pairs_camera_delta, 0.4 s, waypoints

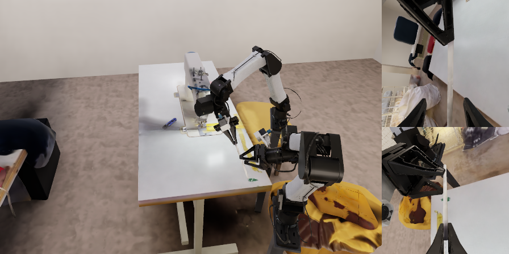R 176 59 1146, 37 90 -21, -88 42 23, 8. L 208 125 1086, -88 18 44, 47 46 75, 53. Camera 885, 0 -79 -61

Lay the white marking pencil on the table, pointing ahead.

R: position x=+0 y=+0 z=+0 rotation rx=+0.0 ry=+0.0 rz=-0.1 grip=-8 | L: position x=-6 y=-3 z=+14 rotation rx=+0.5 ry=+2.4 rz=+0.1 grip=+1
